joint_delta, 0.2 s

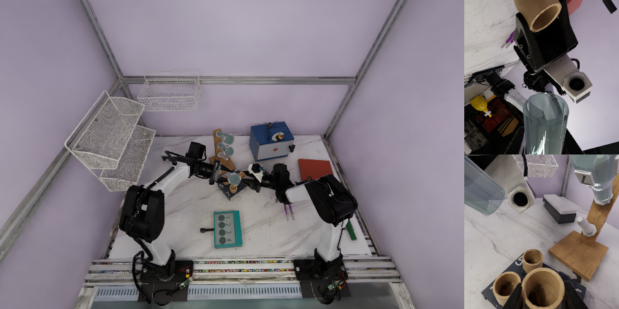R joints 23 112 45 52 -45 -15, 371 -10 105, 35 92 -19, 94 -34 8, 36. L joints -16 99 71 -31 71 -82, 316 45 199, -10 -95 -28, 73 -26 63, 28. Camera -120 54 882, 63 -1 -78, -1 -100 1

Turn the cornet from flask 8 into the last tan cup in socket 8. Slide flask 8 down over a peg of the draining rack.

R495549505509489521488 L506502408846434317486
